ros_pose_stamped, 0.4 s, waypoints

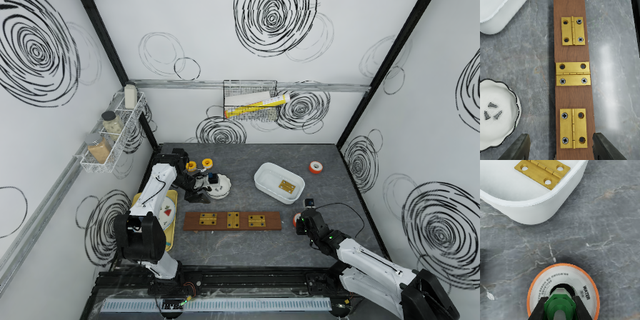R 243 -226 55, 70 1 -72, 2 -100 0, 21. L 279 187 196, -2 -61 -79, -100 0 2, 53. Camera -122 74 900, 64 -2 -77, 0 -100 2
right_pose: {position: {x: 0.2430, y: -0.2262, z: 0.0554}, orientation: {x: -0.927, y: -0.007, z: -0.376, w: 0.004}}
right_gripper: {position: 0.0209}
left_pose: {position: {x: 0.2792, y: 0.1873, z: 0.1960}, orientation: {x: 0.670, y: -0.669, z: 0.221, w: 0.234}}
left_gripper: {position: 0.0530}

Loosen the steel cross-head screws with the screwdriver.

right_pose: {position: {x: 0.2422, y: -0.2267, z: 0.0832}, orientation: {x: -0.927, y: -0.008, z: -0.374, w: 0.002}}
right_gripper: {position: 0.0000}
left_pose: {position: {x: 0.2799, y: 0.1872, z: 0.1962}, orientation: {x: 0.670, y: -0.669, z: 0.222, w: 0.234}}
left_gripper: {position: 0.0543}
